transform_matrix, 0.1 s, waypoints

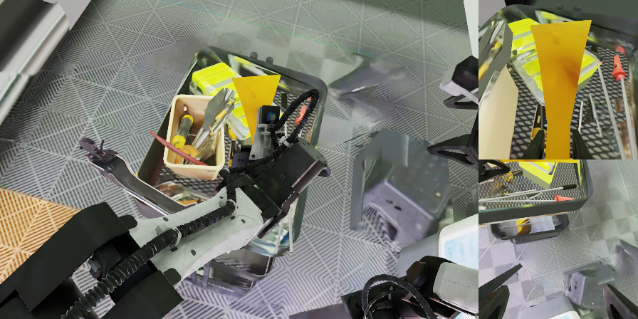R 235 -382 231, 47 30 -83, 72 -68 16, 93. L 330 -114 81, 79 -23 -57, -28 -96 1, 27. Camera 49 76 639, 42 -24 -88, -27 -95 13
right matrix: 0.516 0.715 0.471 0.235 0.668 -0.680 0.301 -0.382 0.535 0.159 -0.829 0.231; gripper: 0.093
left matrix: 0.551 -0.282 0.785 0.330 -0.157 -0.960 -0.234 -0.114 0.819 0.006 -0.573 0.081; gripper: 0.027

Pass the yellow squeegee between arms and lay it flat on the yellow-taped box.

right matrix: 0.514 0.707 0.486 0.240 0.670 -0.684 0.287 -0.387 0.535 0.178 -0.826 0.230; gripper: 0.094
left matrix: 0.536 -0.241 0.809 0.335 -0.140 -0.971 -0.196 -0.108 0.832 -0.008 -0.554 0.072; gripper: 0.000
